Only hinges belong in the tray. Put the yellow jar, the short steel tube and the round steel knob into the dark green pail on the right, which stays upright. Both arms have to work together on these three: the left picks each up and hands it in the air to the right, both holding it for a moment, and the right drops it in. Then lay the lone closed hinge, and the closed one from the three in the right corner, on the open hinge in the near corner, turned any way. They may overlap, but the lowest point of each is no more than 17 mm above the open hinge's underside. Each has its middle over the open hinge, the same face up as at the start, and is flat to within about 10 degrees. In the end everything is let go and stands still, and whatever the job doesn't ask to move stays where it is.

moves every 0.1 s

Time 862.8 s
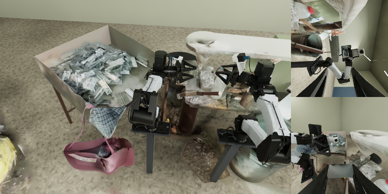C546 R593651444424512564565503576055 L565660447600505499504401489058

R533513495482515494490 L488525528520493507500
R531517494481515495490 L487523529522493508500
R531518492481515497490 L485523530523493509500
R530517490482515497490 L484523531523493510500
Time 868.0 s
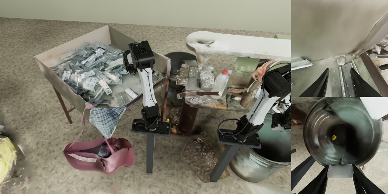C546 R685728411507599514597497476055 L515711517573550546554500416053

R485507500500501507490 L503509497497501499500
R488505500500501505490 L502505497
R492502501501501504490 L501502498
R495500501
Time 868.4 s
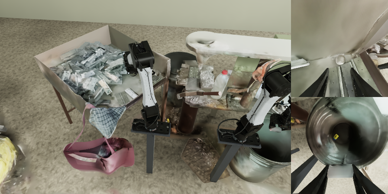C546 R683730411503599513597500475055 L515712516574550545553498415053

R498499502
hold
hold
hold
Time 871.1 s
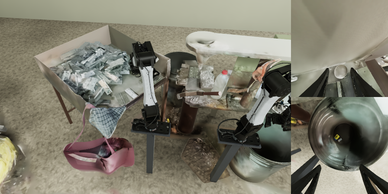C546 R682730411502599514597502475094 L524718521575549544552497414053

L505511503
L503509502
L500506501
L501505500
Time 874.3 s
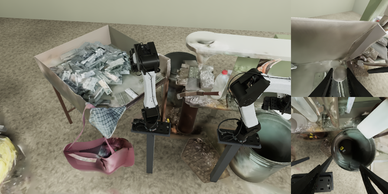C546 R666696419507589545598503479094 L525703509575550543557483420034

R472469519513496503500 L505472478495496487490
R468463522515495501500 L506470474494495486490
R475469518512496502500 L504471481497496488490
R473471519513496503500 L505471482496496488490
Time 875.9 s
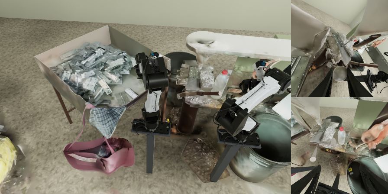C546 R631669436487563577599504514094 L539689483583537542555437445034

R476470519515490505500 L519471485493499486490
R474470519516488506500 L521470484491499485490
R471471520516486507500 L523469483490499484490
R463474521517482509500 L527465479488500483490
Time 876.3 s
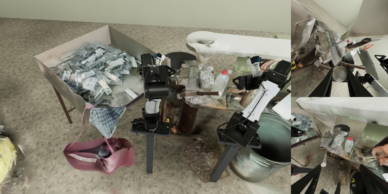C546 R621663440471552581595505531094 L546685477587532538547424456034

R461476521517481509500 L528462479487499482490
R461478520517481510500 L526461481486499482490
R462477520517482510500 L525462481485498482490
R461478519517482510500 L523462482484498482490
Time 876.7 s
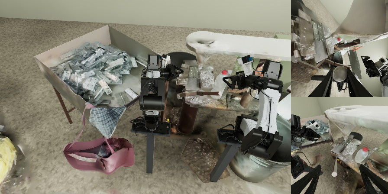C546 R606661444448539576584508554094 L556677468592524532534411470034

R459478519518482510500 L521462483485497483490
R474478516515490508500 L513469492490496487490
R474477516515491508500 L511468494491496487490
R472476515517491508500 L511467494491496486490
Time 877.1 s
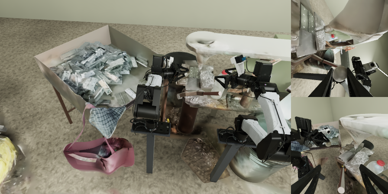C546 R595660446432527569573508568094 L561671463594518529522403487034

R473480512515491507500 L510468493494497488490
R475481512514493508500 L509466494496497488490
R479479512513495508500 L506466496498496489490
R478480511513495508500 L506468496498497489490
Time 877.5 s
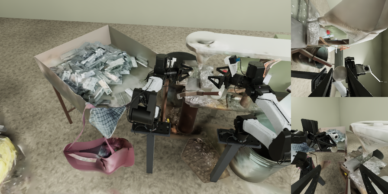C546 R586660447423517562563506577094 L565666459595512527513401498034

R481481510511496508500 L504470497500497490490
R485481509511498507500 L503472499501497491490
R489481508510499506500 L502474500503496492490
R490482507509499506500 L501474500504497493490
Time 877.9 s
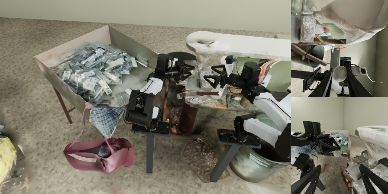C546 R581658448419510558558504581094 L567663457596509527508400505034

R491484506508499506500 L500474499505497493490
R491486505507499505500 L500474500505497494490
R491486505507499505500 L501474499506497494490
R492486505506499505500 L500475499506497494490
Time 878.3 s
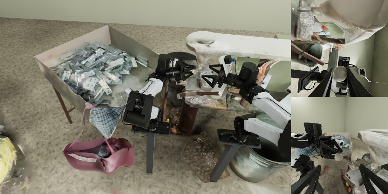C546 R578657448417506556556502583094 L568662456596507527505400508034

R495488505505500504500 L499476501507497494490
R498489504504501504500 L498477502508497495490
R499489504504501503500 L498479502508497496490
R499490503503501503500 L498480502508498496490
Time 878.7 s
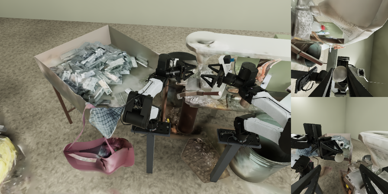C546 R577657449417504555555501583094 L569661456596506528504401510034

R499490503503501503500 L497480502508498496490
R499491503503501503500 L498482501508498497490
R500492503502501502500 L498486501506499498490
R500495502 L499490501504499499490
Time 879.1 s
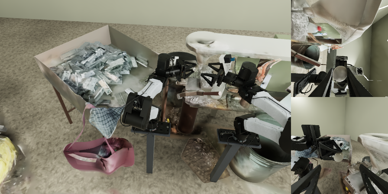C546 R577655449417502556556501583094 L568658456596502529501400504034

R500497501 L499493502
R500498500 L500495501
L500495500
L500498500
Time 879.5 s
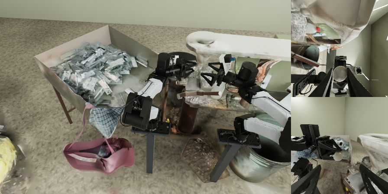C546 R577655450417501556556501583094 L568656456596501529500400503034

hold
hold
hold
R498500500 L502501499
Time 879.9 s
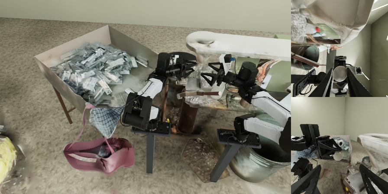C546 R577655450417501556556501583094 L568656456596501529500400502034

R496500500 L504501497
R492501501 L508501495
R490501502 L510501493
R493501503 L508502495
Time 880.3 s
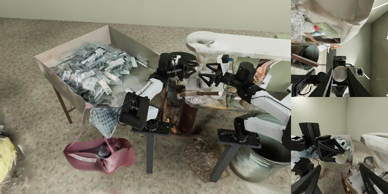C546 R574656449416502554555502584094 L571655454596500528500400501034

R495499505 L505503498
R497498507 L505503499
R495498506 L506503497
R496497506 L506503497
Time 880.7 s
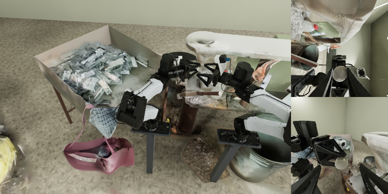C546 R572657450417503555555502583094 L573656453596501529500400502034

R496495505 L505503497
R496494505503501501500 L505503498
R497493503503501501500 L503503498
R499492502503501501500 L501503500
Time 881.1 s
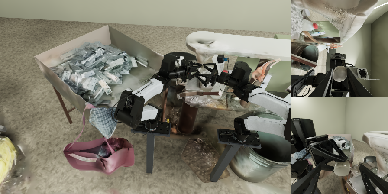C546 R570658452417504556556502583094 L574656452596501529500400502034

R501492501503501501500 L500503501
R501492501503500501500 L500503500
R501492501 L500503499
R501493500 L500503499
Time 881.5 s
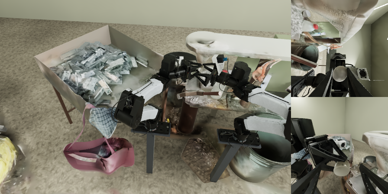C546 R570658452417503556556502583094 L574656453595501530500400502034

R500494500502500501460 L501503499
R500495500502500501460 L501502499
R500496500501500501460 L501502499
R501498500500500500460
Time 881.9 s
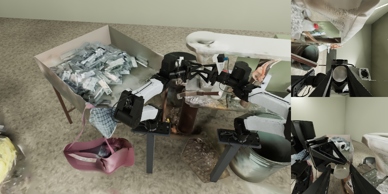C546 R570656452417502556556501583047 L574656452595501530501400502034

R500499500500500500460
R499500499500499500470
R499500499500499500470
R500500499500499500470
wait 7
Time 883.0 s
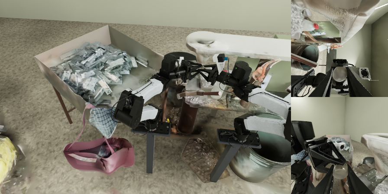C546 R571656452418502557557501582031 L574656452596501530501400502034

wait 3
L499501500500500500525
L499501501500500500525
L500501500500500500523
R501500503
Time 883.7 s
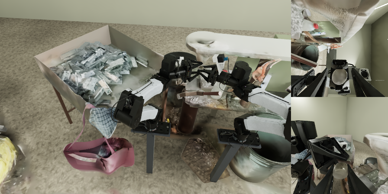C546 R570656451416502554554501584031 L574656452596501530501400502058

R502500504500503500490
R502499504500503500490
R502499504500503500490
R502499504
R507499500 L495502499
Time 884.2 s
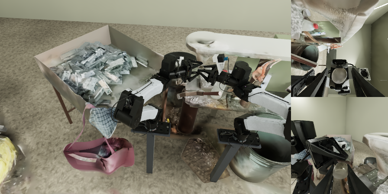C546 R570657452416502555555501584031 L574656452596501530501400502058

R511499495 L490502497
R524499491498504498490 L481506497499499502500
R534500489496505496490 L474512498497498505500
R528505489494503496490 L479517498495499507500
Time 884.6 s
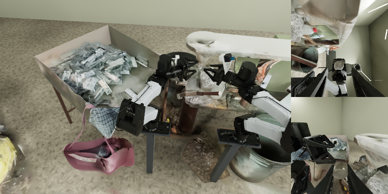C546 R578654451421502561561501579031 L569653453594498533499400498058

R528508491490504494490 L483525501492499510500
R530512492487506492490 L486530505490498514500
R527514494487506492490 L487525506491497513500
R529514492486508492490 L486522507492496514500
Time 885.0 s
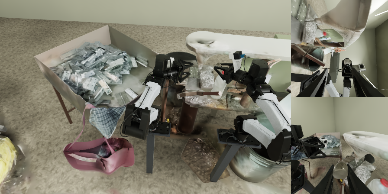C546 R590652451430509571572501570031 L563659455592509538508400503058

R530516490484508492490 L485523509492495515500
R523515490486506494490 L487521508493496512500
R526514487486508495490 L484523508492495513500
R526518485485508495490 L481525509492494515500
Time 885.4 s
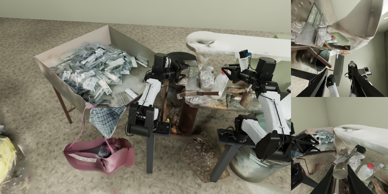C546 R602653450443523579582504557031 L558665459587523543521403510058

R521515487488506497490 L484517507494495512500
R520514485487507497490 L482519507494495514500
R521517484485508497490 L478522507493494515500
R530518483484513497490 L472524509491492518494
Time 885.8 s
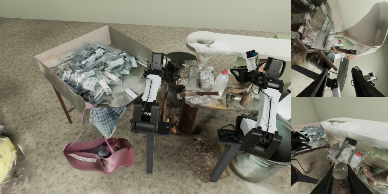C546 R614654448460534585591504541031 L552670462580536548533407516057

R532520481484514497490 L469526509490492519494
R528527479482513499490 L467526506490493520500
R525529478482511500490 L465527504490493520500
R511524483487505502490 L475520500492496515500
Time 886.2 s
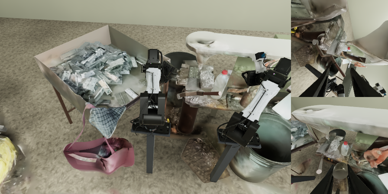C546 R628659443483549586598504518031 L543677467567553551546416527053

R510524482487504502490 L476519498492496514500
R512525481487506502490 L473518499491496515500
R512522484489506502490 L475514500492496512500
R514525483488506503490 L474514500492496513500
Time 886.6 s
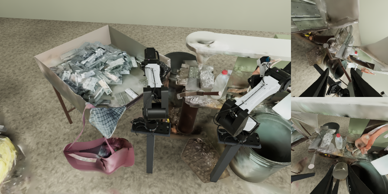C546 R636665439493558581600504506031 L536682469557564551555424534053

R515527481487506503490 L473516498491496513500
R516527482487507504490 L474513498492496513500
R517528482487505504490 L472513498492496513500
R517529481487504504490 L472513497491497512500
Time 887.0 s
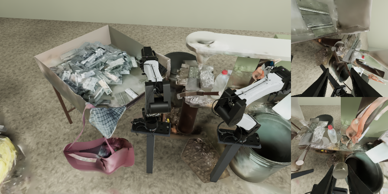C546 R645671434503568573600503494031 L528686471546573550562433541053

R521532479487506505490 L469514498491496513500
R510526485490503505490 L479510496492498509500
R508528486491501506490 L479510495492498509500
R511530486491501506490 L476511495492498510500
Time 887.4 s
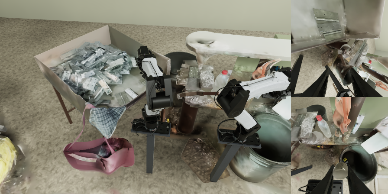C546 R652677429507575565599502487031 L521689472538579548567441545053

R519535484489503507490 L470513497491497511500
R513529488492502506490 L477511496492498509500
R512530488492501505490 L477511495492498509500
R513532487492501505490 L475512495491498510500
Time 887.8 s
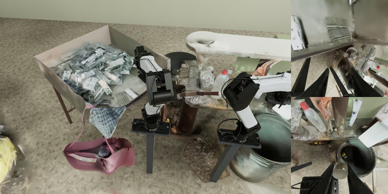C546 R660685425508582557598503482031 L514692473529584545571449550053

R516537485490502506490 L469515496490497511500
R510530489492501506490 L476512495492497508500
R509533488492501506490 L475513495492498508500
R509534488492501505490 L473514496492498509500
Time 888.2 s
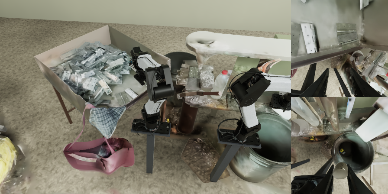C546 R669694420508588547598503478031 L505697473519590540573460555053

R511542485490501507490 L469519497491497511500
R505534489492500507490 L476514497493498509500
R505535490492500506490 L476515497493498508500
R505537490491500505490 L475519495492498508500
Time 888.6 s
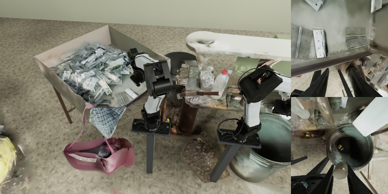C546 R675703417508592538597502476031 L498702474510593536575469558053

R505545488489500506490 L471526493490498509500
R500537491492500507490 L479520492491499507500
R500536492491500505490 L482524490491499506500
R499534494492500505490 L485526489491499505500
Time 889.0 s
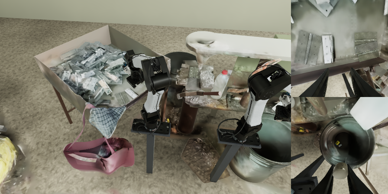C546 R680713413507596528597500475031 L491707474502595531577478560053

R496537495491500506490 L486529488491498504500
R494535495492501507490 L487526488491498503500
R493529496493501506490 L489521490493499503500
R491525496495501506490 L492518491494499502500
